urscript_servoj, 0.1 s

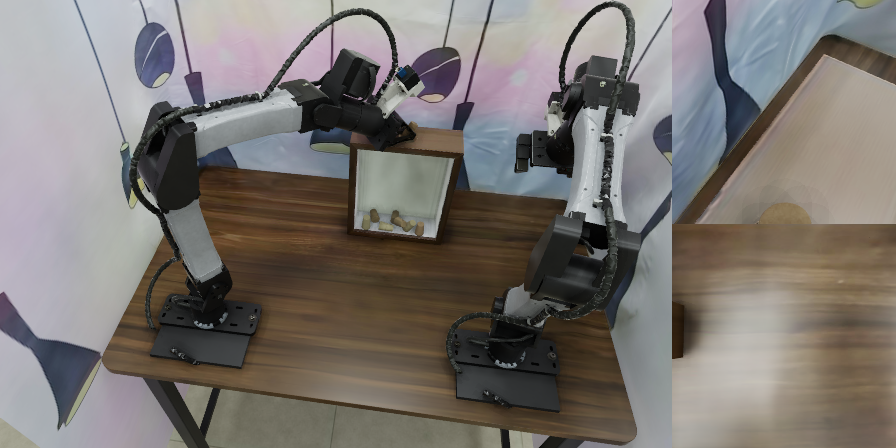R joints -11 66 82 -80 -6 -10, 236 -319 273, 45 1 -89, 2 -100 -1, 91. L joints -46 87 79 -24 10 6, 296 -64 286, 45 -73 -52, -85 -53 1, 19. Camera -491 -33 860, 67 9 -73, 14 -99 0
servoj([-0.1895, 1.1559, 1.4347, -1.3956, -0.0965, -0.1825]) # right
rq_move(5) # right
servoj([-0.8114, 1.5148, 1.3760, -0.4135, 0.1789, 0.1001]) # left
rq_move(203) # left

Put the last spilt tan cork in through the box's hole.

rq_move(4) # right
servoj([-0.8117, 1.5148, 1.3755, -0.4128, 0.1776, 0.0998]) # left
rq_move(160) # left
